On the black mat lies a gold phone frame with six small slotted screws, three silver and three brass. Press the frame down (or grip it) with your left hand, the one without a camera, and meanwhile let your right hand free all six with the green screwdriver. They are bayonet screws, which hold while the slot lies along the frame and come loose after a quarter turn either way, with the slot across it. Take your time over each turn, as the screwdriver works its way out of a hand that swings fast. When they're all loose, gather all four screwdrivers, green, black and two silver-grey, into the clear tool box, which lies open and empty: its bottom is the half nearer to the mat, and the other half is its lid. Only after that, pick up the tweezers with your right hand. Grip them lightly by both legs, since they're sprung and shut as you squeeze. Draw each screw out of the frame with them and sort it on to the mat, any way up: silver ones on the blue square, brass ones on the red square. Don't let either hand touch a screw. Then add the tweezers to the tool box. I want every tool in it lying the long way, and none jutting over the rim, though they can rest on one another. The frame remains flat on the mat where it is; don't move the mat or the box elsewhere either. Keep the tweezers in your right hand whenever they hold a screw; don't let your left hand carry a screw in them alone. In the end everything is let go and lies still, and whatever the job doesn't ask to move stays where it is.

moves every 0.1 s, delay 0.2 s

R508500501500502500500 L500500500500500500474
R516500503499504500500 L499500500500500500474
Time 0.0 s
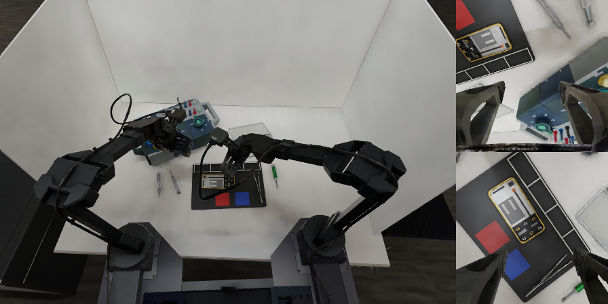C557 R506695371478593528558489581068 L458697382515597517407509535068

R543499508499512499500 L499500500500500500486
R565496512499519499500
R581496515499525499500 L505501499
R586497515499528500500 L510501499499500501500
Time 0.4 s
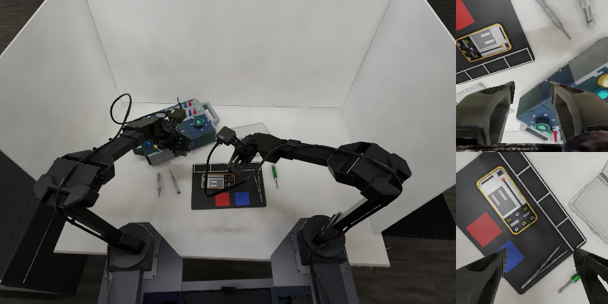C557 R516696372482594528564489576068 L458697382515597517407509535043

R587498514499530500500 L534504498497501504500
R587498513498531500500 L558506496496502506500
R587498513498531500500 L577506496498503507500
R587498513499532500500 L582506496500502508500
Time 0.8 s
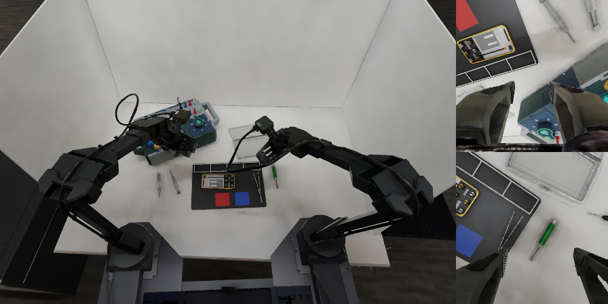C557 R546696379494595531586489551068 L464699381513598513406508533043

R586499513499532500500 L583506497503499508500
R585498515499531500500 L583506497505497507500
R583504517500529500500 L584505497508494505500
R581512517500527499500 L583505497510492504500
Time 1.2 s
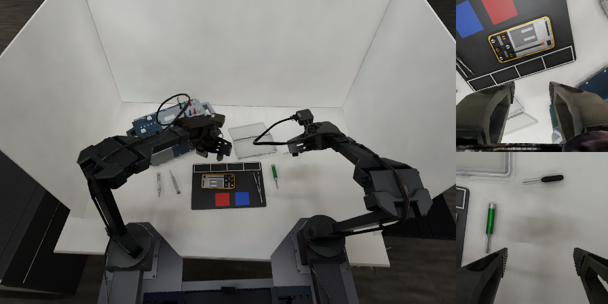C557 R577696383506596528598489514068 L491703380503599511405499531043

R557514514501518499500 L584504497513490501500
R535512511502511500500 L585505497515489499500
R514505509502504500500 L585514497516487496500
R506499508 L586523496518485493500
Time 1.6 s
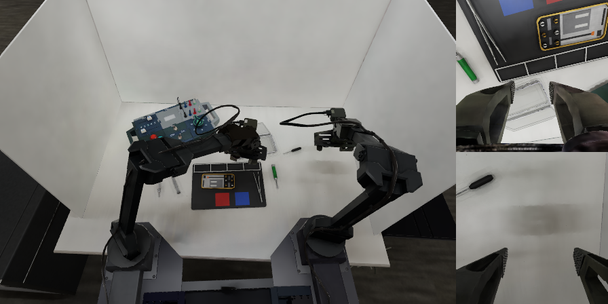C557 R602701387514596523598489486068 L520708379495598520402491517043

R503496507 L573532497516487491500
R502496506 L560535497514490491500
R502496505 L538532500509495493500
R502496505 L521529502505498495500
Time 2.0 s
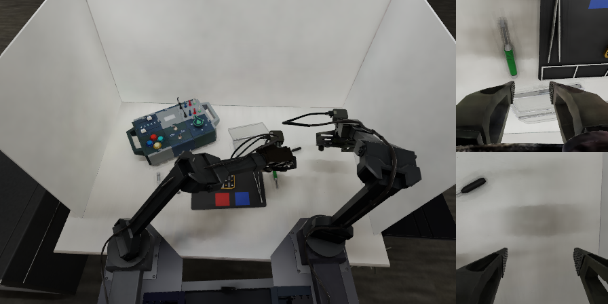C557 R604703388515596523598489484068 L546721378494593536400495497043

R502496504 L511515504503500496500
R501497503 L508503504503500497500
R501498502 L508494504503500497500
L508490503502500497500
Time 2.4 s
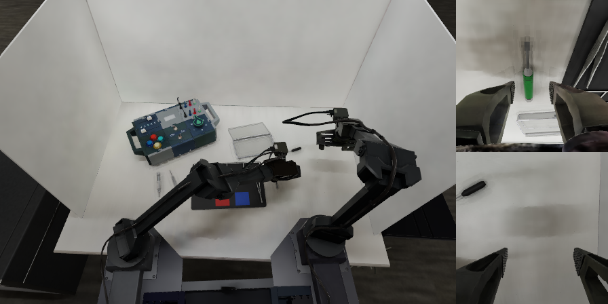C557 R604702389515596524598489484068 L551734378495592539400498494043

L508488503502500497500
L507487503502500497500
L507487503502500497500
L508487503502500497500
L506488503502500498500
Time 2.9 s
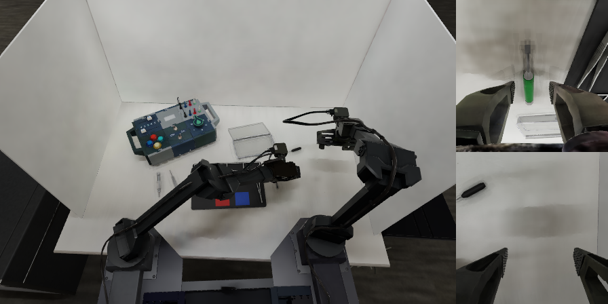C557 R604702389515596524598489484068 L551735378496592540400498494043

L506489502
L504491501
L503492500
L502494500
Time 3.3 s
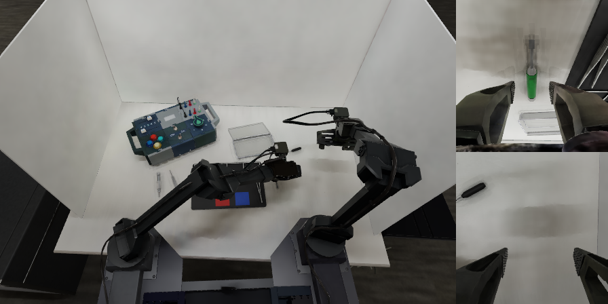C557 R604702389515596524598489484068 L552734379496591541400499493043

L502495500
L501499499
hold
L501499499
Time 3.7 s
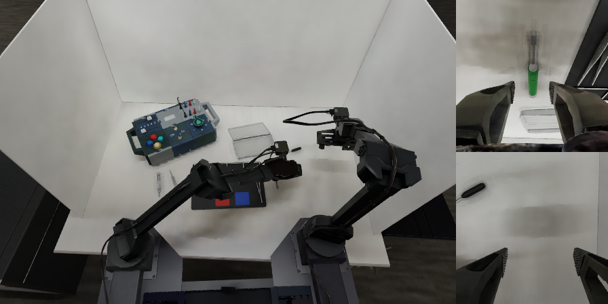C557 R604702389515596524598489484068 L553733379497591541400500493043

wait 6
L499503500
L498505499
L497506499
L495509498
L495510498
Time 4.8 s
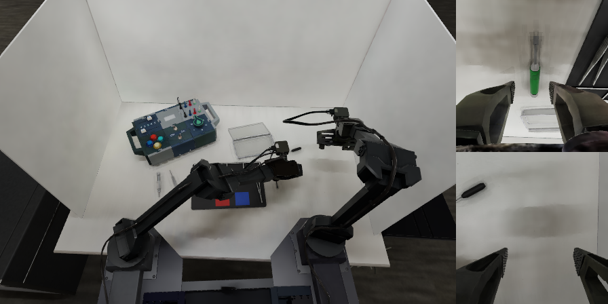C557 R604702389515596524598489484068 L553732379498591542400501493043

L495509498
L496509498
L496509498
L497510499
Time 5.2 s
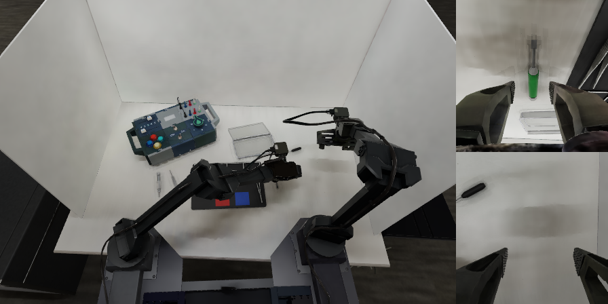C557 R604702389515596524598489484068 L553734379498591542400501493043

L497511498
L496513498
L496514498
L496515498
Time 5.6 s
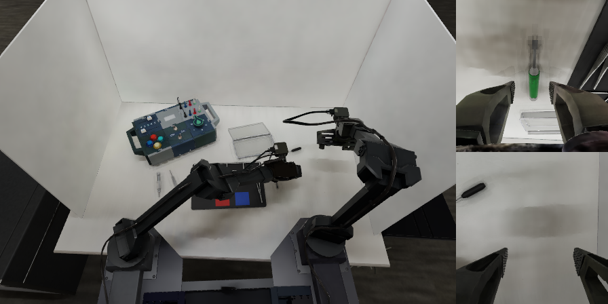C557 R604702389515596524598489484068 L553734379499591542400502493043

L495517498
L495518498
L495519498
L495519498
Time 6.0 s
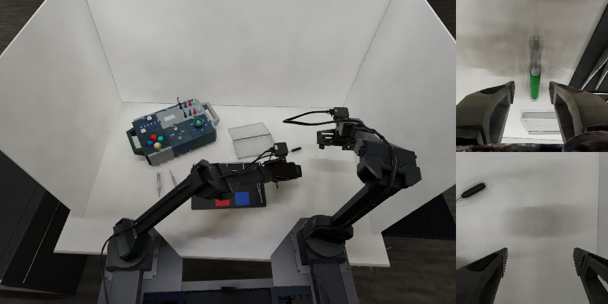C557 R604702389515596524598489484068 L553734379499591542400502493043

L495518498
L495516498
L496514498
L495515498
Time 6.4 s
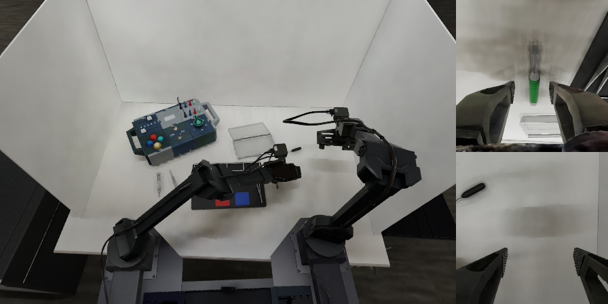C557 R604702389515596524598489484068 L553736379499591542400502493043

L495514498
L496510498
L498506499
L500500500500500500500
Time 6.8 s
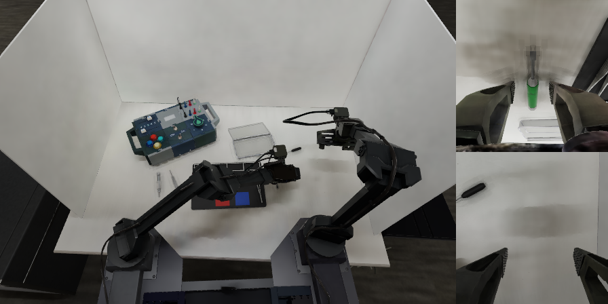C557 R604702389515596524598489484068 L553738379498591542400501494043

hold
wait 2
R500500500500500500466 L500500500500500500460
R500500500500500500466 L500500500500500500460
R500500500500500500480 L500500499500500500473
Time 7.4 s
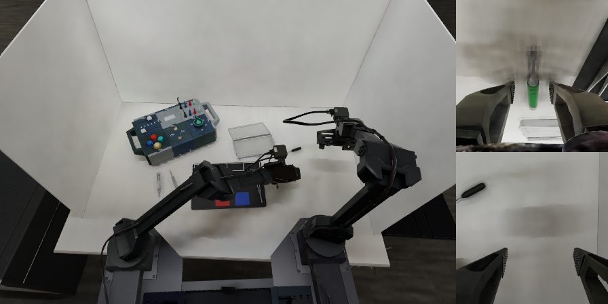C557 R604702389515596524598489484061 L553738379498591542400501494035

L500500499500500500488
L500500499500500500488
L500500499500500500488
hold
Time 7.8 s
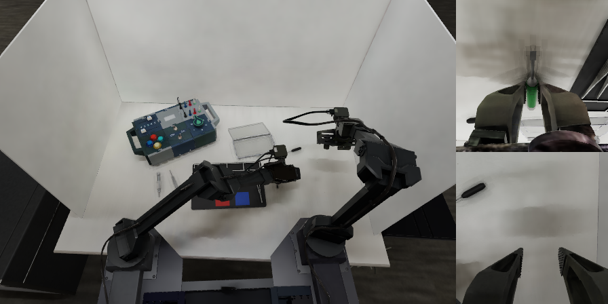C557 R604702389515596524598489484035 L553738379498590543400501494014

L500495499
L500491499
L500472499
L500452499
L498433501502505499490
L495425502504510498490
L484434503507521497490
L475444502510531495490
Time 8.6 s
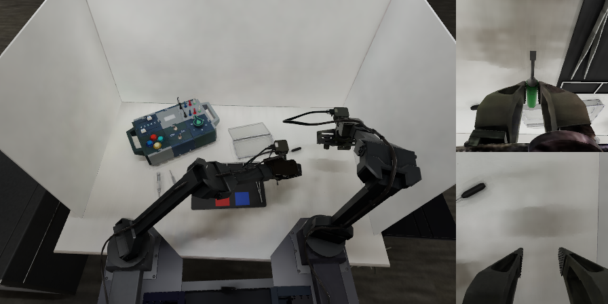C557 R604702389515596524598489484035 L551726378498591542400499497014

L469462504511535492490
L466477505510535491490
L464487506509534490490
L464490504508533488490
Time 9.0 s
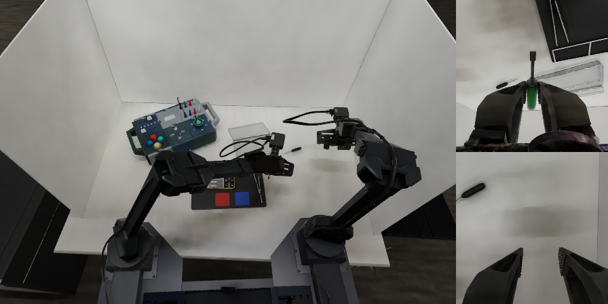C557 R604702389515596524598489484035 L543712376519585548406502533013

L464491502507531486490
L464492500506529485490
R490489499499500502500 L464493499505525484490
R480478499499499505500 L464494498504524483490
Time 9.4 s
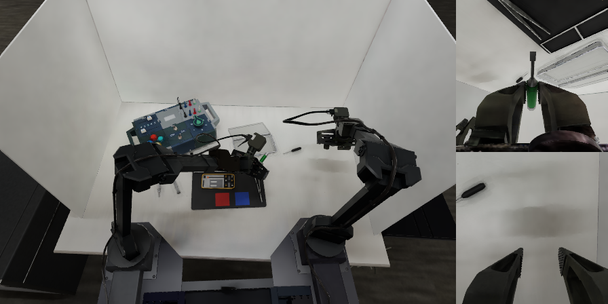C557 R604702389515596524598489484035 L530710377549576543427509568013

R454474500498497511500 L464493499503521480490
R433478499496495516500 L464493499502519479490
R419486497494493519500 L463495499501516477490
R416492497492493520500 L463499497499515475490
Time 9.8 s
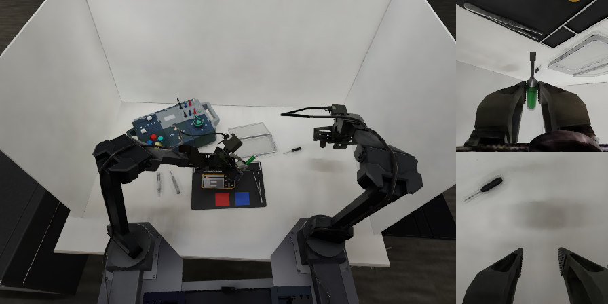C557 R595697387506598521599497483035 L518708376574560529453516587013

R415495496490493520500 L463500497497512473490
R415497495488492520500 L464500497496510471490
R414498494486491520500 L473500497497506478490
R414498494485491520500 L483498500499503485490
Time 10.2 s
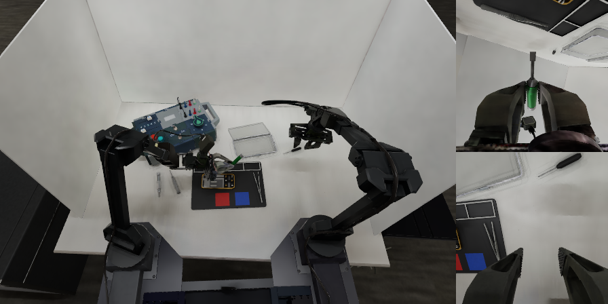C557 R566694385482598509598519490035 L506707375593535514476526594013

R414498493484491520500 L494499501500502493490
R414498493483491519500 L497500501500500497490
R417497493483491518500 L498501502
R420497493483490517500 L498501503
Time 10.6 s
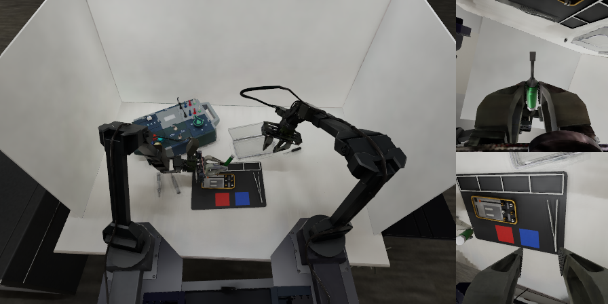C557 R537695382460591488592539493035 L500707374598519508486531594013

R443497495488493512500 L498501503
R463497496493495508500 L498501502
R482496498498497504500 L498501503
R491496500500498503500 L498500503
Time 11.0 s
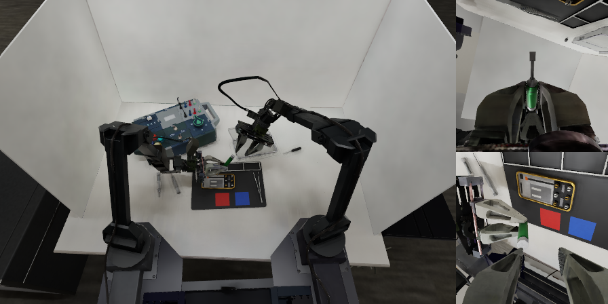C557 R513695379448579468585552492035 L500707374598519508486531594013

R495496499 L499500502
R496498499
R496497499
R496497499
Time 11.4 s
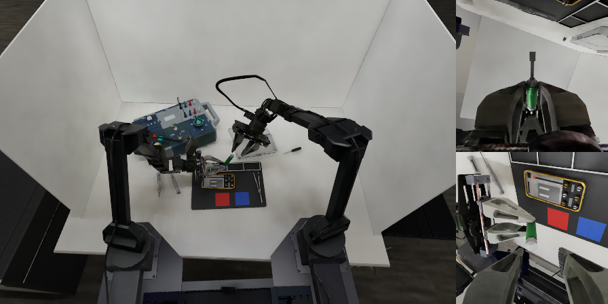C557 R511695380446577467584554491035 L500707375598518509485531594013

R497497499
R498499499
hold
hold
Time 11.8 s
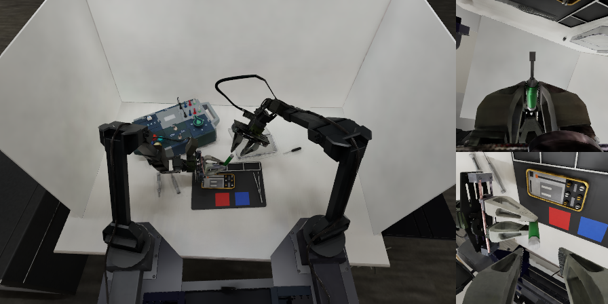C557 R510694379446577466583555492035 L500707375598518509485531594014

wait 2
R498501499
R497503498
R491509495
R486515492
R484519489
